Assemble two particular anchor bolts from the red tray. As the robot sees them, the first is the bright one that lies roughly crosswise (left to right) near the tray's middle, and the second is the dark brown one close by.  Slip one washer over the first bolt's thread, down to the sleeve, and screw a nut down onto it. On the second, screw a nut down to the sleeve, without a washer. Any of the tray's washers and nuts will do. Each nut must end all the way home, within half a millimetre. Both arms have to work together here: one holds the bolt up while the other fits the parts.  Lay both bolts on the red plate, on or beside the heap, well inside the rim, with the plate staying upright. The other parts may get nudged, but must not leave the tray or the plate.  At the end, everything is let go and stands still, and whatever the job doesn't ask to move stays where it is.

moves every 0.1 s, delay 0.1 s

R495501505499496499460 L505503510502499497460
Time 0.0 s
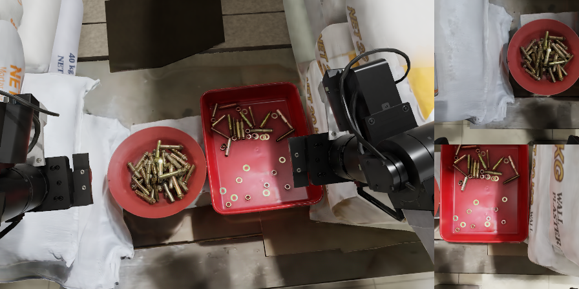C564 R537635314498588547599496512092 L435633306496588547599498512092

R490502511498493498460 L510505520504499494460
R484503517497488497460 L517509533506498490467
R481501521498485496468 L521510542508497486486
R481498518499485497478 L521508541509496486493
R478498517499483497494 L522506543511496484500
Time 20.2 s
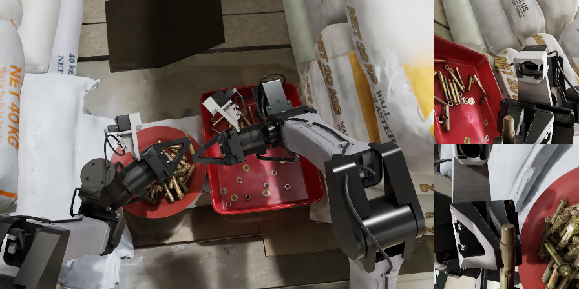C564 R482677331404518480506586551011 L480672341576504565533412467009

R500500500500500500518
hold
hold
hold
R501500500
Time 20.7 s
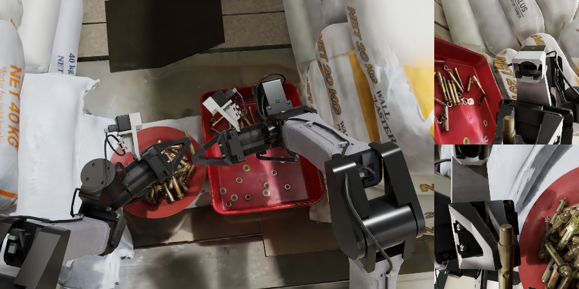C564 R482677331404518480506586551031 L480671341576504565533412467009

R502499500
R510498502
R518497504
R522498505501500498500
R525501505500501497500
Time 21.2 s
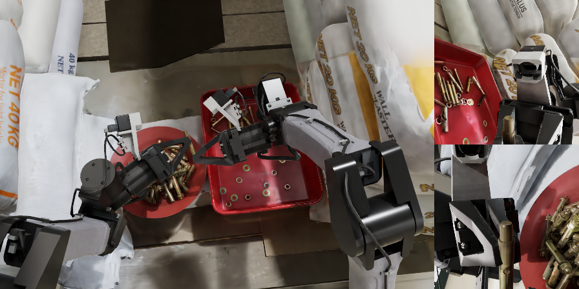C564 R483676332404519480506586551031 L480671341576503565533412466009

R524508500497501491500 L501502501502499503491
R521513497496500486500 L503502503506497505491
R519519496495500481500 L506502505511495509491
R518523497494501477500 L509502507514494512491
R519526498493503474500 L509502509517492515491
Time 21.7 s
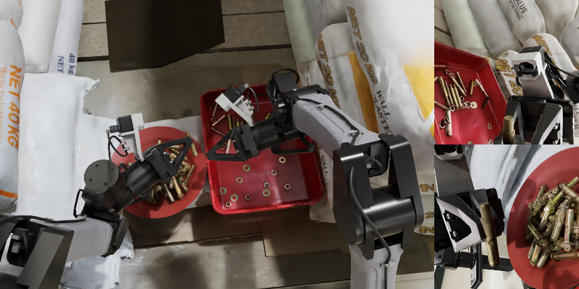C564 R490678333406528481516586549031 L481672342574504567537414464009

R520527500493504472500 L508500511520491517491
R522524502493506472500 L507498512521490519491
R524520503494507472500 L507496513522490519491
R526517504494508471500 L507494513522489520491
R527513505495509471500 L507493514522489520491
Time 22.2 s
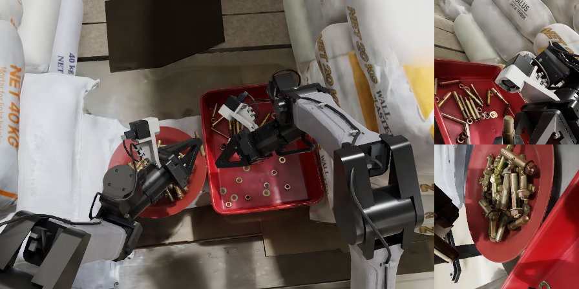C564 R497690333421558481546578542031 L485675343567506574559435452009

R529509506497510471500 L507491514522489520491
R531507506498511472500 L507490514522489520491
R534503507499512472500 L507490513522489521491
R535498508501512472500 L507490512521489521491
R536493509502513472500 L506489511521489521491
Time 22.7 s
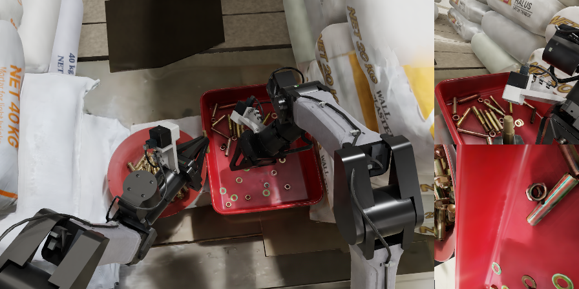C564 R506699335442580485574559532031 L488676345558506582578464448009

R537489510504513472500 L506489510520489521491
R538487511505513473500 L506489509519489522491
R539485511505514473500 L506489509519489522491
R540483511506514473500 L506489508518489522491
R541481511507515472500 L505491507517489523491
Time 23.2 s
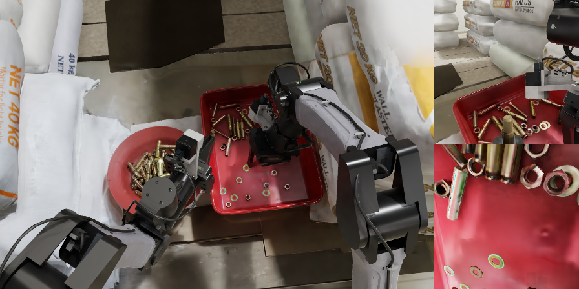C564 R518701338468595493592533521031 L491676345548505588588498452009

R539481510508514474500 L505491505516488523491
R536481510508513476500 L505490505515489522491
R528482508507510482500 L503490505512491516491
R523486506506508486500 L502490506511492514491
R519489506506506489500 L502491505510492513491
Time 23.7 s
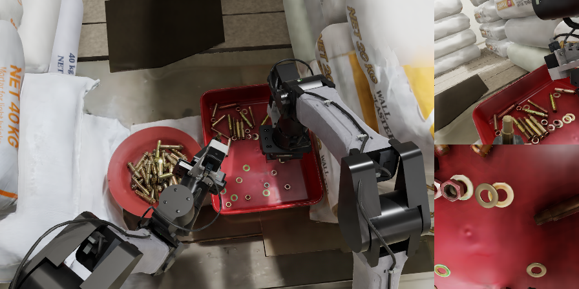C564 R528702341492600500599508509031 L493677345538504593588529463009

R516491505506505490500 L504491504509493512491
R513492504506504492500 L505490504507495508491
R511494504506503494500 L503489505506496506491
R508497504505502495500 L503490505505497504491
R507497505506502496500 L504491504505497504491
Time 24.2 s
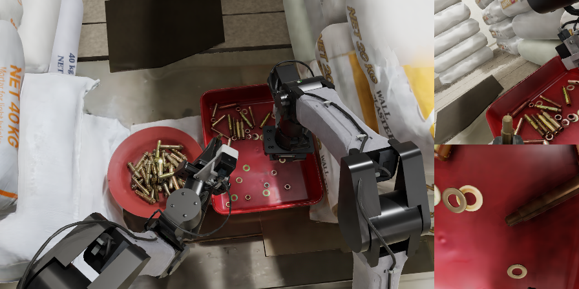C564 R531703341499600501600501505031 L493677345531504595585544470009

R507499505506502496500 L506491503505497504491
R506499504505501496500 L506491503504498503491
R506496505505501496500 L505491504504498501491
R505494506505501497500 L503491505503499499491
R506494505505501497500 L504490505503499498491
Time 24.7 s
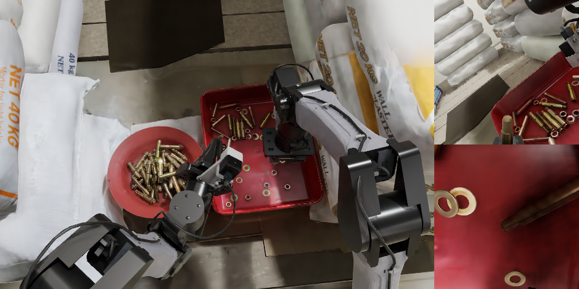C564 R531704341500600502600500504031 L494677344529503596582550473009

R506494505505501497500 L504490505503500498491
R506494504505501497500 L504491505502500498491
R505493504504501497500 L504492504
R503491504504501498500 L502496502
R502491504503500499500
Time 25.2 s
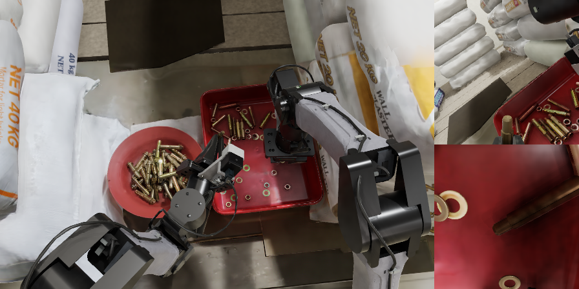C564 R532705341502600503600498504031 L494675345529501596583550475009

R500493502
R500498501
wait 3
R498504498
R497506496498500500500
R497508494
R497509493497500500500
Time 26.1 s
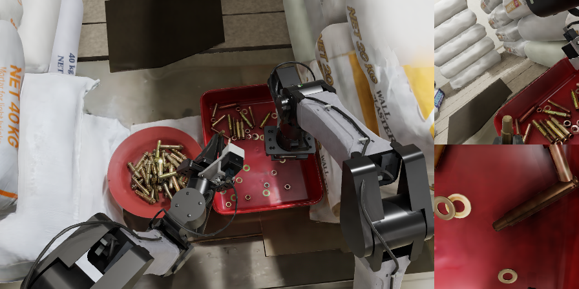C564 R532703342503600506600497504031 L494674345529501596583550475009

R499511493496501499500
R500512494496501499500
R500513494496501499500
R501515494495500499500
R501515494495500499500
